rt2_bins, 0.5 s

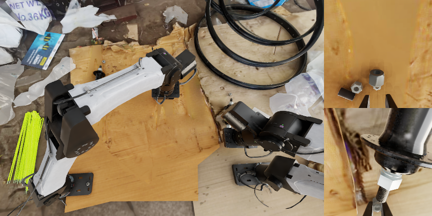R 127 -257 21, 5 -1 -100, -7 -100 0, 11. L 323 -21 30, 16 0 -99, -5 -100 -1, 20. Camera 76 7 547, 35 -2 -94, -5 -100 1

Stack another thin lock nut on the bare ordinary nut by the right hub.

0 129 128 129 129 127 127 255 128 128 119 129 128 127 204
